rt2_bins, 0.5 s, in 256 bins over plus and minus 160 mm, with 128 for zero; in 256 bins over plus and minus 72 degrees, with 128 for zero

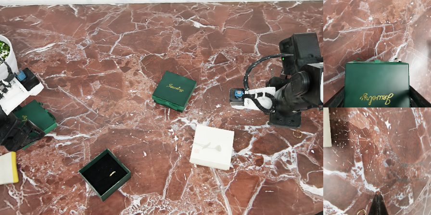R 309 -262 59, 35 9 -93, 93 -13 34, 1. L 275 277 77, 36 -40 -84, -73 -68 1, 84. Camera -119 -12 727, 55 0 -83, -1 -100 0

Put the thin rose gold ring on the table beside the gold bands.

0 136 108 101 129 124 121 255 128 128 128 128 128 128 35
